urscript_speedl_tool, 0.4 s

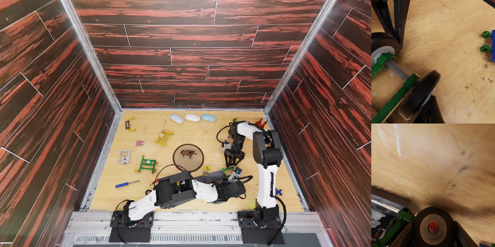R 271 875 388, -18 81 -55, 91 35 22, 53. L 280 893 292, 57 61 54, 76 -15 -63, 0. Camera 911, 0 78 62, 100 0 0

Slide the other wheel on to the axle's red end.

speedl(in_tool([0.000, 0.000, 0.000, 0.00, 0.00, 0.00]), a=5) # right
rq_move(147) # right
speedl(in_tool([-0.003, 0.000, 0.001, 0.00, 0.00, 0.00]), a=5) # left
rq_move(255) # left
